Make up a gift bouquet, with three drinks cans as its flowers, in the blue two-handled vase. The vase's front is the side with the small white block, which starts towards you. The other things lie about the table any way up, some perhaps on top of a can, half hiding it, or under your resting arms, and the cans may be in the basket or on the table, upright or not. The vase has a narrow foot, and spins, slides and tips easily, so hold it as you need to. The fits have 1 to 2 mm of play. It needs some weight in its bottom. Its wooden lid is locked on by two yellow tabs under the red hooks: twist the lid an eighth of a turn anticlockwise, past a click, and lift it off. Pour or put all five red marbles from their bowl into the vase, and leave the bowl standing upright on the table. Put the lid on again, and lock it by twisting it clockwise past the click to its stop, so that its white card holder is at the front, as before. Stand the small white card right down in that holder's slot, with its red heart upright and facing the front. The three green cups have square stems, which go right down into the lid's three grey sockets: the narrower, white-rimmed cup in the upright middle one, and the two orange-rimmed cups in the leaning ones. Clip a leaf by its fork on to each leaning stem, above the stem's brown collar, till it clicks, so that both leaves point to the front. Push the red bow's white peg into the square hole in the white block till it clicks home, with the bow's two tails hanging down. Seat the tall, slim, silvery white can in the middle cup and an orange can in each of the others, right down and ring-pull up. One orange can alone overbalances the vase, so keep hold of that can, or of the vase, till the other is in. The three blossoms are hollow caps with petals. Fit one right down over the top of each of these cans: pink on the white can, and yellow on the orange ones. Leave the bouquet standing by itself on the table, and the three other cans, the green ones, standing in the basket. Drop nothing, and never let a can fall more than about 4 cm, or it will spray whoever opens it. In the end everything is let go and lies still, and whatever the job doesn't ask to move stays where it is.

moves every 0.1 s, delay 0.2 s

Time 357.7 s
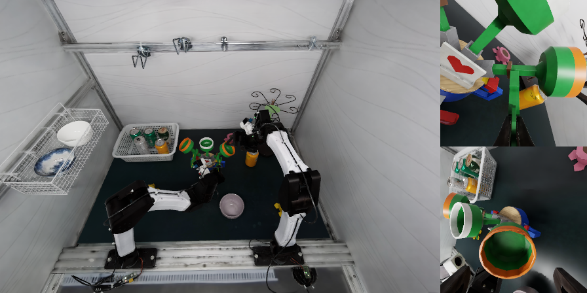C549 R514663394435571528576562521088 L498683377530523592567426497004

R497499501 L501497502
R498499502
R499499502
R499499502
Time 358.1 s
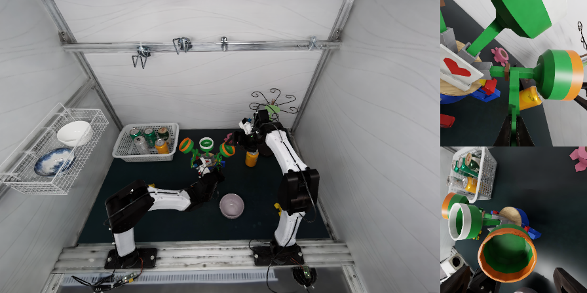C549 R513664394435571527576562522088 L498682378531522593565424496004

R499499502
R499499502
R499499502
R499498502
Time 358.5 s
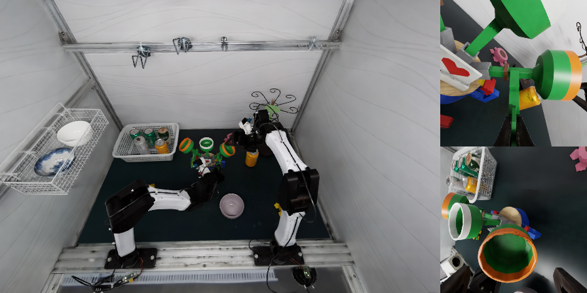C549 R513664394435571527576562522088 L498682378531522593565424496004

R499497502
R499497502
R499497501
hold
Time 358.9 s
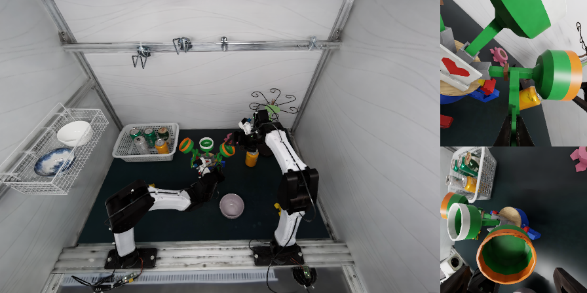C549 R513664395435571527576561522088 L498682378531522593565424496004

hold
R499499500501502500500
R498499500502504500500
R496501496502506500500
R495503492501507500500
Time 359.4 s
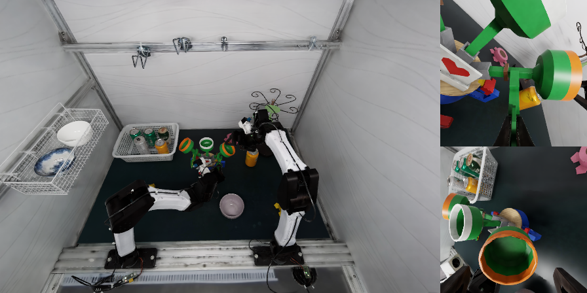C549 R512663396435570528576561524088 L498682378531522593565424496004

R496500490501507500500
R497496492502505501500
R500495495501504501500
R502496496501504500500
